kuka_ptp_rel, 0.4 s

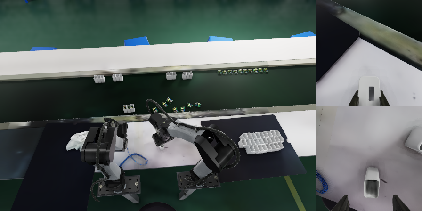R joints 39 86 46 -39 -1 16, 211 -27 88, 14 12 -98, 39 -92 -6, 56. L joints -5 95 17 29 -28 -27, 303 253 44, 62 42 -67, 55 -84 -2, 23. Camera -157 8 984, 56 -3 -83, -7 -100 -1

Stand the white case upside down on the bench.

R: PTP_REL {A1 -0.05, A2 -0.15, A3 -0.11, A4 -0.04, A5 -0.05, A6 -0.29}
R: GRIP(56.7)
L: PTP_REL {A1 0.06, A2 4.46, A3 -0.51, A4 5.22, A5 -0.01, A6 0.10}
L: GRIP(0.0)
